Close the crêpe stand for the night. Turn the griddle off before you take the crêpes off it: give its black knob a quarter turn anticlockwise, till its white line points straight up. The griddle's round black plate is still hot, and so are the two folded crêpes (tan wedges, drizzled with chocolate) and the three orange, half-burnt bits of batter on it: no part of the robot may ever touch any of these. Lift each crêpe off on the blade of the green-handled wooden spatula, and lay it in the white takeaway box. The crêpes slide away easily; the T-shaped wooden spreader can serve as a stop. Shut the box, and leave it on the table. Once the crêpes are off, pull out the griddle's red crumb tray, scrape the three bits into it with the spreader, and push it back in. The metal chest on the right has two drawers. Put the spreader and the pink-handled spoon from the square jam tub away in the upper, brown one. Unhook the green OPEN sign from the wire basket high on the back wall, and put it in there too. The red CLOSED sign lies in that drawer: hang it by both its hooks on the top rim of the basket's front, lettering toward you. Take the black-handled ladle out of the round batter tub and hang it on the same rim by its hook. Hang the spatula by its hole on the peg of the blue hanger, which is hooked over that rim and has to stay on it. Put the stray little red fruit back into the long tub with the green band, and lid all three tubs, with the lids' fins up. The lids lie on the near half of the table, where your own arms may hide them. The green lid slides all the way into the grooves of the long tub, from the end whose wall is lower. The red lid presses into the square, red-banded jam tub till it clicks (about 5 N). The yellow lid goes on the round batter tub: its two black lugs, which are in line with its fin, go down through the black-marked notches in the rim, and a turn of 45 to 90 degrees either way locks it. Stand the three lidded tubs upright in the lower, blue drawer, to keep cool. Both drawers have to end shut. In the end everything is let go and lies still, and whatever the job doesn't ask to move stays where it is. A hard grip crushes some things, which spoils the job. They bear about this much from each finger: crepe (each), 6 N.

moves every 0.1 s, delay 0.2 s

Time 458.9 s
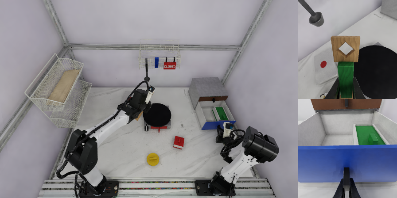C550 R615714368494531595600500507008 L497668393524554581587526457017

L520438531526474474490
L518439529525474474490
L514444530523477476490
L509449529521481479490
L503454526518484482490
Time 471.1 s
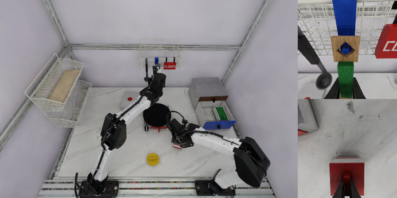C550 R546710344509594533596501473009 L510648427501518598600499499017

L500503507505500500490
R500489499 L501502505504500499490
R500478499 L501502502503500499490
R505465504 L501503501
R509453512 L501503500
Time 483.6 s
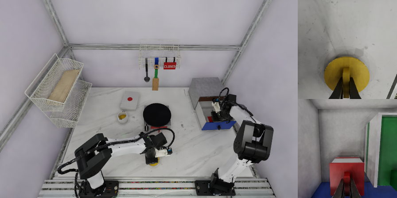C550 R608707380497594534600501507009 L506719318517599501513499401009

L483469520501489499500
L474470528501484498500
L470473531501482499500
L471474530501482499500
L473475529501483499500
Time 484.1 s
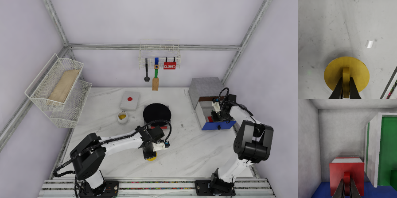C550 R608707380497594534600501507009 L500710326516599503526499403009

L473476530501482499500
L473476530501482499500
L472477530501482499500
L472478530501482499500
L471480530501482499500
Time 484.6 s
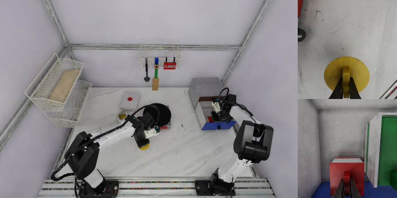C550 R608707380497594534600501507009 L489704339515599507549499413009

L471482530501481499500
L471486531501481500500
L471490531500481500500
L471494532499481500500
L471496532499480500500
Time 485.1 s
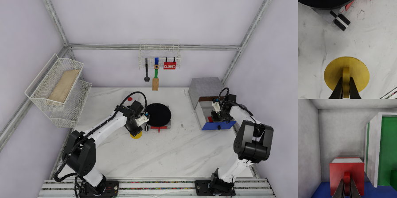C550 R608707380497594534600501507009 L478697353514598512569499428009

L471496533500480500500
L472497533500480500500
L472498533500480500500
L471498533500480500500
L480499522500486500500
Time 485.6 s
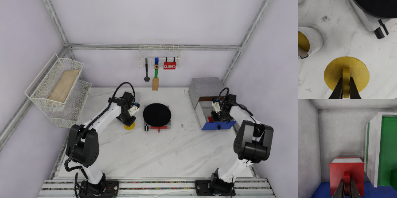C550 R608707380497594534600501507009 L465697368510598514587498450009

L482499520501487500500
L484499518501488500500
L483499521501487500500
L486499516501490500500
L487499513500491501500
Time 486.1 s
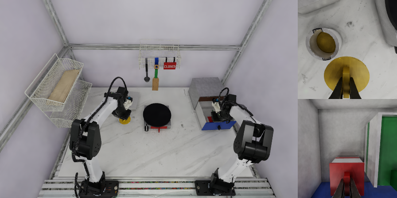C550 R608707380497594534600501507009 L459697376508598516593498463009

L490499510500493500500
L490498511501493500500
L490499510501493500500
L491499509500494500500
L492499509501494500500
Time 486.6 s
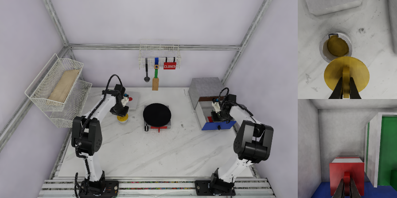C550 R608707380497594534600501507009 L455697380507598516596498472009

L492499509500494500500
L491499508500494501500
L493498507501496501500
L495499504501497501500
L497499502
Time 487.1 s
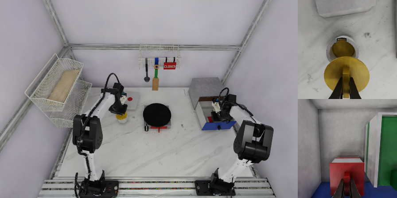C550 R608707380497594534600501507009 L453698384506598516597498477009

L497499501
L497499501
L497499501
L497499501
L498499501
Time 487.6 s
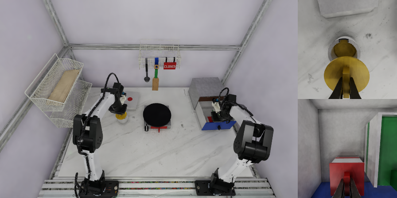C550 R608707380497594534600501507009 L453698384505598517598499478009

hold
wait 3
L501503507
L501506512
L501508516501500500500
L501508515
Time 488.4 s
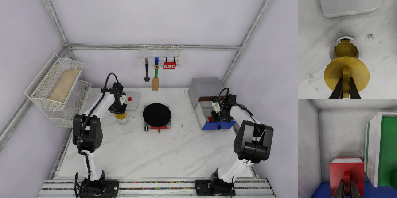C550 R608707380497594534600501507009 L452698385505598517598499479009

L500508511
L500507508
L501508508
L501510507
L501512506501500500500
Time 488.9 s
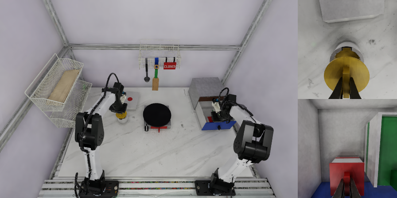C550 R608707380497594534600501507009 L452700388505598518598499479009

L501512504
L500511502
L500509500
L500507500
L500507499
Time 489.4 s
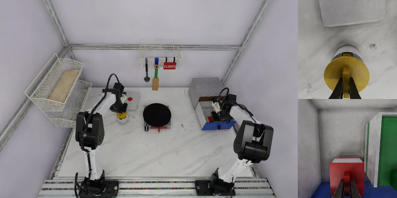C550 R608707380497594534600501507009 L452702390505598520598499480009

L500508499
L500507498
L500506498
L500503499
hold
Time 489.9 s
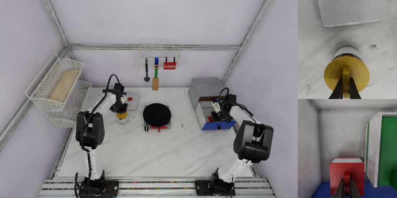C550 R608707380497594534600501507009 L452704389505598519598499480009

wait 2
L500502500
L500504500
L500506500
L500507500
L500508500
L500508500
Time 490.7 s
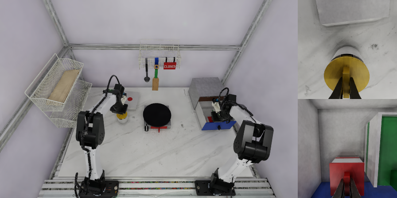C550 R608707380497594534600500507009 L452706389505598519598499480009

L500505500
L500503500
hold
hold
hold
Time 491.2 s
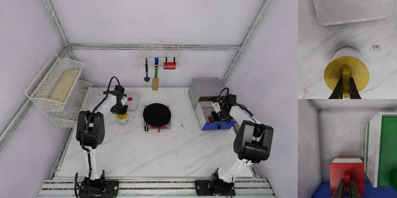C550 R608707380497594534600500507009 L452707389505598519598499480009

hold
L500501500499500500528
L500500500499500500528
L500500500500500500517
hold
L500498500
